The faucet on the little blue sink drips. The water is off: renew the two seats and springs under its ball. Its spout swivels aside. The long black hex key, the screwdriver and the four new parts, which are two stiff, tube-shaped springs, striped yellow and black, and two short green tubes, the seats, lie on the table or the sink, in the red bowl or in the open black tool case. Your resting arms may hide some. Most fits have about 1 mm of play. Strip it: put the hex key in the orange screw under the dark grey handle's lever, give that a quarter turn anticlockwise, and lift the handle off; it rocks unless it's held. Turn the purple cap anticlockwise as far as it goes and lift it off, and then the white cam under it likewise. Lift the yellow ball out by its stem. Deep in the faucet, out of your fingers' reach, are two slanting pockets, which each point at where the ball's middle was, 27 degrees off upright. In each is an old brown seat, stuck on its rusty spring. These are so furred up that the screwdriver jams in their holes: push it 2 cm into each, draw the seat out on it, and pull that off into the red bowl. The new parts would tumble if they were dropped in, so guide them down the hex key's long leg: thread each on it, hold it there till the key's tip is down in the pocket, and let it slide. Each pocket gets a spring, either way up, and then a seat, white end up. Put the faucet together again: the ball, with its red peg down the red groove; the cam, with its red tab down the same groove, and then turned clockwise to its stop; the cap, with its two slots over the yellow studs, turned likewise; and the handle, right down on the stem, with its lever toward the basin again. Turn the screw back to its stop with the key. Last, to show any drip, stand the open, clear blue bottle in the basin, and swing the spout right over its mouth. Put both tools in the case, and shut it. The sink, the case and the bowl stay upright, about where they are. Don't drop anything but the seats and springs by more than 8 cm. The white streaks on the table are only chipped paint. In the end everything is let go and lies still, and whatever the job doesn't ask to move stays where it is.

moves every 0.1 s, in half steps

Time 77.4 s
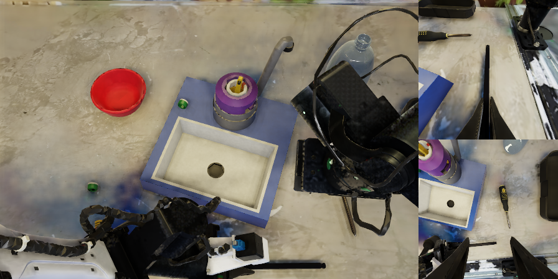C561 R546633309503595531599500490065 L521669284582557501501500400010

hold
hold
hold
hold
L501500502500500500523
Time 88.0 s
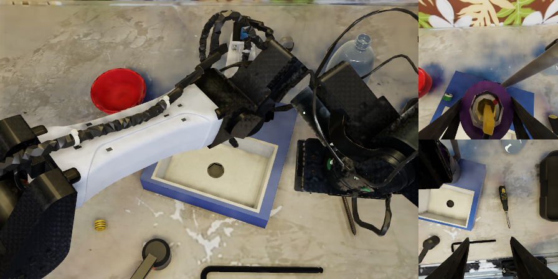C561 R546633309503595531599500490065 L515647355502570572600503495074

L498502501501488496490
L499502502501492498490
hold
L495498504501498498490
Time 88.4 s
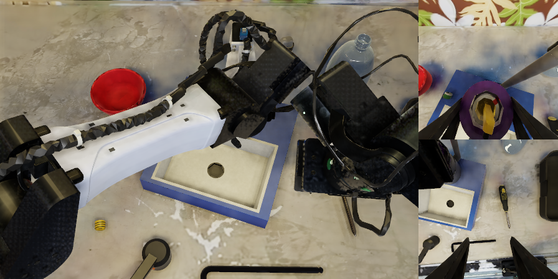C561 R546633309503595531599500490065 L515647355501570572600503496074

L491494507501504498490
L490488509501508496490
L490490509501508496490
L495484505501508498490
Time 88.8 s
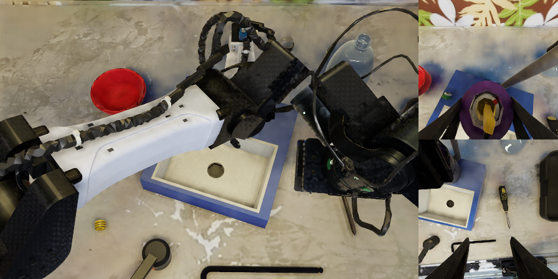C561 R546633309503595531599500490065 L515647355502569572600502496074

L495478505501508498490
L497472503501506498490
L497466503501506498490
L497462503
L499458502502504499490
L499458502
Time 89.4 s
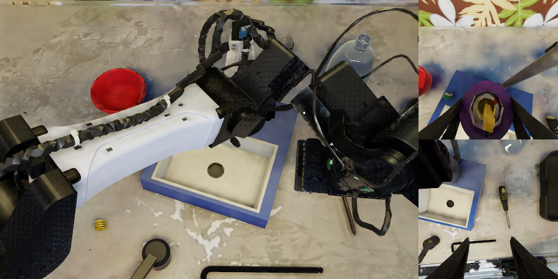C561 R546633309503595531599500490065 L515646355502570572600502496074

L497462503
L495470505
L495472505
L495472505
L495472505
L497472503
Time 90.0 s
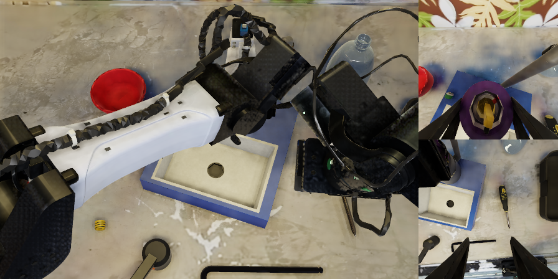C561 R546633309503595531599500490065 L515645355502570572600502496074

L499474502
L499476502
L499480502
L499488502
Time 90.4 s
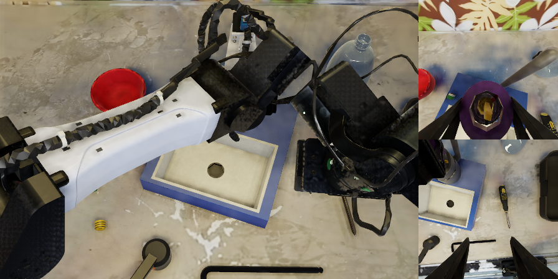C561 R546633309503595531599500490065 L515641355504569573600501494074

hold
L496510501
L496510501
L496510501
L496510501
L498510499
L498510499
L498510499
L498510499
L498510499
L498510499
L498510499
L498510499
L498508499
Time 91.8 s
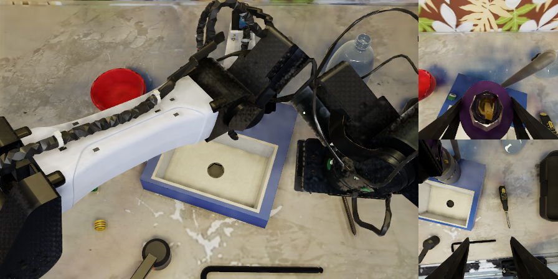C561 R546633309503595531599500490065 L515641355504569573600501494074

L500506500
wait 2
L505476495
L508446492498502501490
L508422492
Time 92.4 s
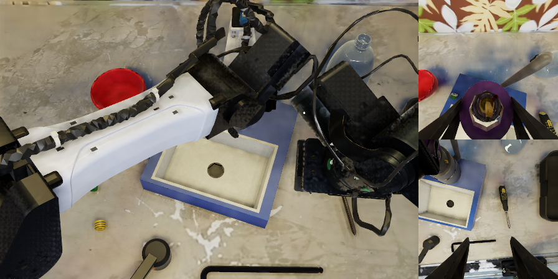C561 R546633309503595531599500490065 L515637356504568573600501494074

L508408492
L492428486497504503490
L478450481494506508490
L453464474492516508490
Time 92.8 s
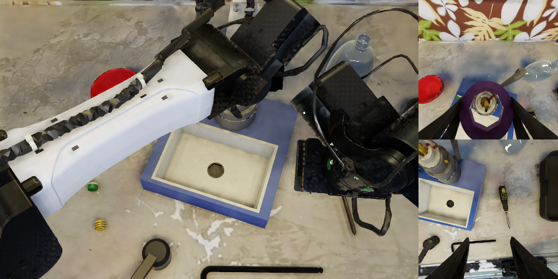C561 R546633309503595531599500490065 L515627356505568573600501493074

L435448468495524505490
L425432469498528501490
L426438487505526495490
L435466499506526492490
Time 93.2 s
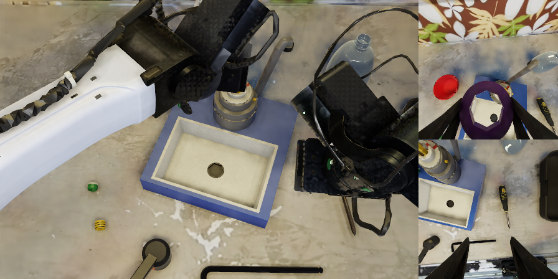C561 R546633309503595531599500490065 L501622352509570571599503485074

L437504503503526495490
L464508504503522497490
L467500507505522495490
L463490508508522492490
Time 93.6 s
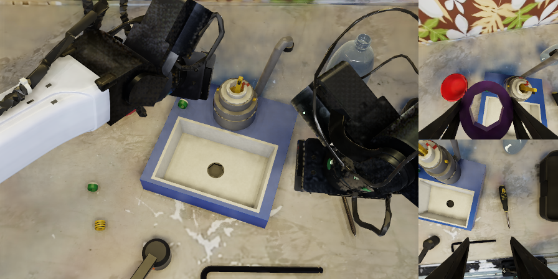C561 R546633309503595531599500490065 L490629353512573568597505478074

L446492507510524491490
L459482509510518491490
L463482510510520491490
L466486512510524491490
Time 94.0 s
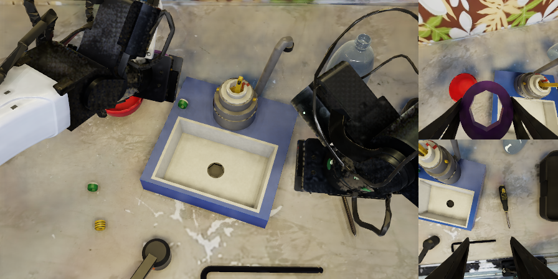C561 R546633309503595531599500490065 L479632355516572567596504473074

L450500506508526492490
L460492507509520493490
L467490509510522493490
L468492511510524493490
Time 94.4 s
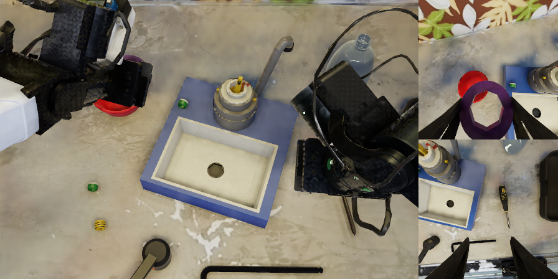C561 R546633309503595531599500490065 L468636356519573566595503469074

L455502510510524493490
L463494510510518493490
L468496513510520493490
L471498514512522492490
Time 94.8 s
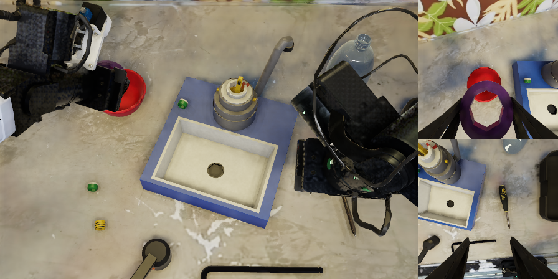C561 R546633309503595531599500490065 L458641357522573565594502465074

L459508516510522493490
L468504513511518495490
L473510516509520495490
L472520518509522495490
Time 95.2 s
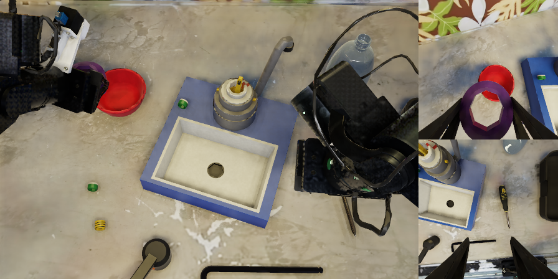C561 R546633309503595531599500490065 L449644359525571565592502462074

L460536519507522494490
L467530515505516495490
L473528516505518496490
L472524518507520496490
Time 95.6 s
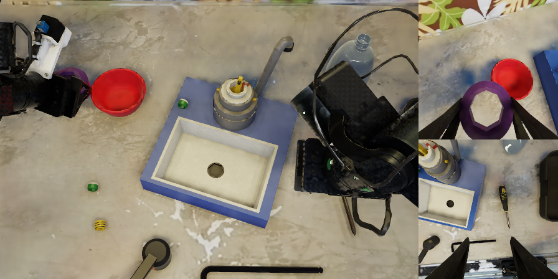C561 R546633309503595531599500490065 L439651362527572564591502459074

L460532521507522496490
L467526515507516496490
L471526516507518496490
L476522519509520495490
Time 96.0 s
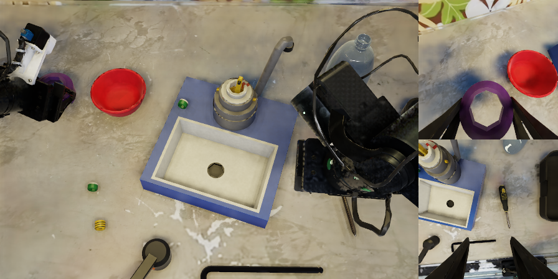C561 R546633309503595531599500490065 L430658363529572563590502457074

L474528520509520493490
L474524520507516494490
L493514519509516495490
L510504520513516494490
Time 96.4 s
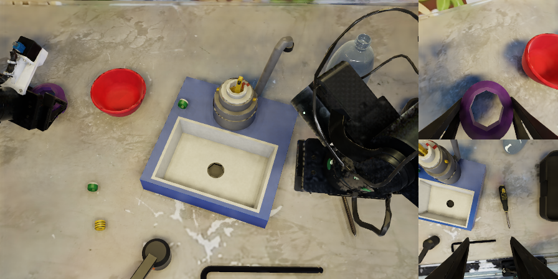C561 R546633309503595531599500490065 L424666364531573561589501454074

L516502520513514494490
L513506517511510495490
L511508511509510495490
L512512507507508494490
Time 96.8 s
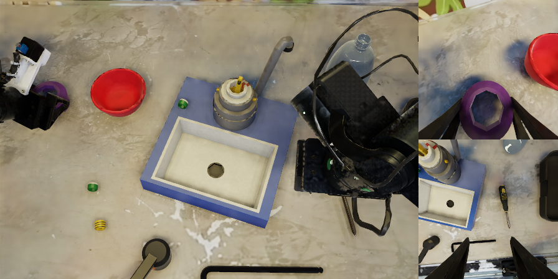C561 R546633309503595531599500490065 L424667366532571563588503453074

L513514503505508495490
L513516503503508495490
L513516503503508495490
L513510503503508495490
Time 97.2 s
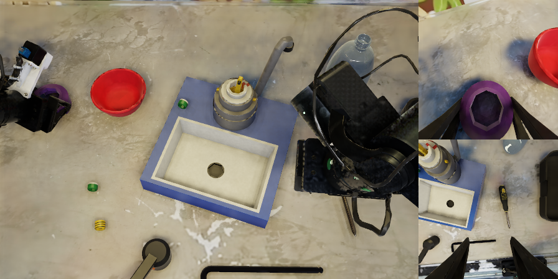C561 R546633309503595531599500490065 L424670366532571563588503453074

L513504501503508495490
L514500498502508493490
L514500498502508493490
L514502498502508493490
L514500498502508493490
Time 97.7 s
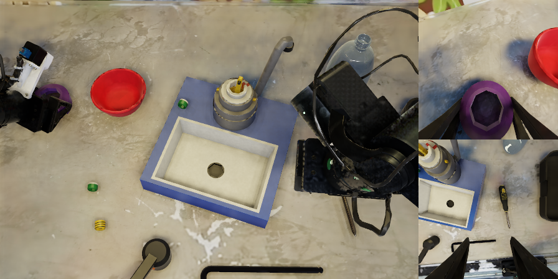C561 R546633309503595531599500490065 L425670366533570563587503452074

L512502499503506495490
L508500500
L504500501
hold
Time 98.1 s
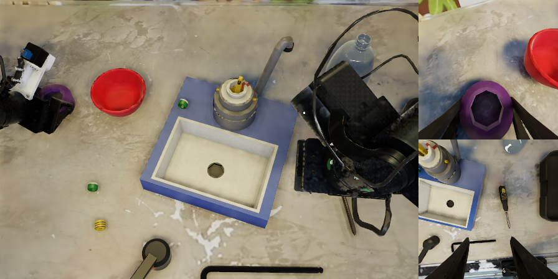C561 R546633309503595531599500490065 L426670366536569563586501450074

hold
hold
hold
L498500501498500501517
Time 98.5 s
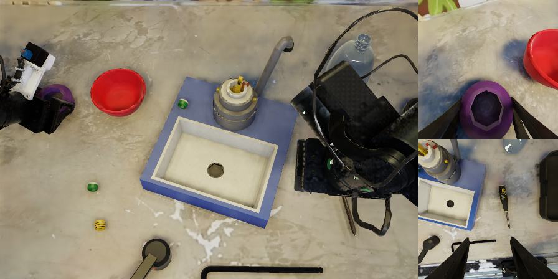C561 R546633309503595531599500490065 L426670366536569563586501449074

L500500500498500501517
L498500501498500501516
hold
hold
hold
